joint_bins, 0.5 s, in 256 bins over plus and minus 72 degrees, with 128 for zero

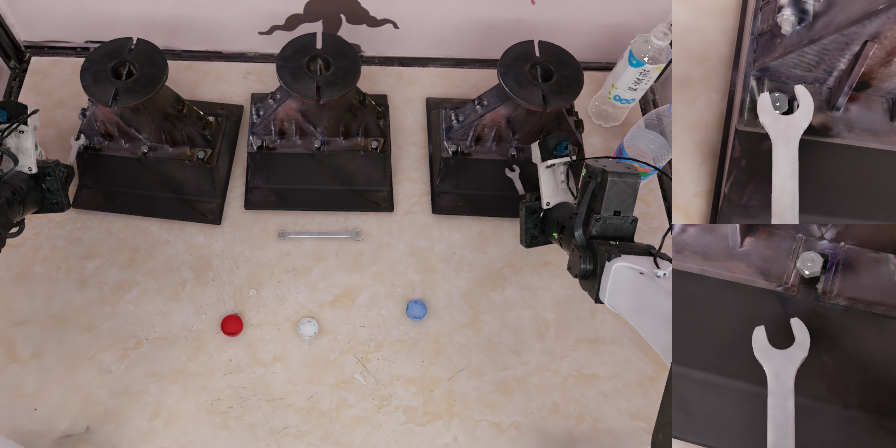R joints -3 95 48 1 -13 -11, 423 -292 88, 70 18 -69, 23 -97 -3, 8. L joints 17 99 60 -9 20 6, 440 384 115, 72 -14 -68, -1 -98 18, 8. Camera 2 1 873, 43 -1 -90, 1 -100 2

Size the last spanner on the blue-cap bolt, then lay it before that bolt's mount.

112 150 149 83 85 41 0 128 130 126 132 129 128 0
